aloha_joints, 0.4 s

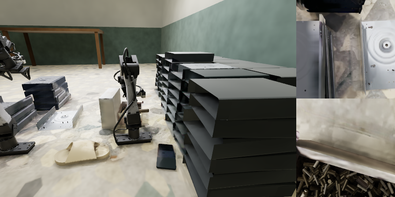R joints 6 100 64 -53 24 86, 310 -342 65, 7 -39 -92, -99 -17 0, 4. L joints 12 77 99 -85 7 12, 271 347 320, 47 -1 -88, -3 -100 0, 92. Camera -682 -289 514, 92 -14 -36, -15 -99 0
[0.207, 1.340, 1.731, -1.492, 0.121, 0.208, 1.00, 0.109, 1.743, 1.110, -0.923, 0.411, 1.509, 0.05]

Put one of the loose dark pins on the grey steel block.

[0.207, 1.340, 1.731, -1.492, 0.121, 0.208, 1.00, 0.080, 1.704, 1.161, -1.008, 0.335, 1.496, 0.02]
